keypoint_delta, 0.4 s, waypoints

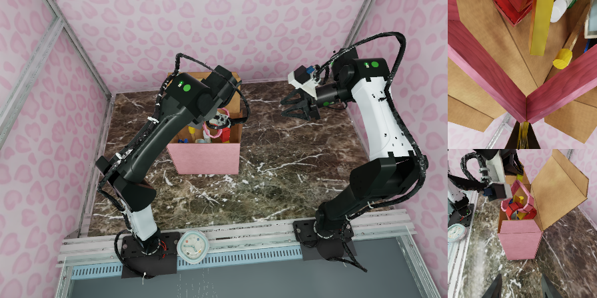R 165 532 464, -87 48 7, 8 0 100, 41. L -116 547 481, -33 70 63, -38 51 -77, 6. Camera 869, -2 85 52, 100 3 0

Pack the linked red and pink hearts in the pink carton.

R499498499499497495498496504 L505526499499505491488510483
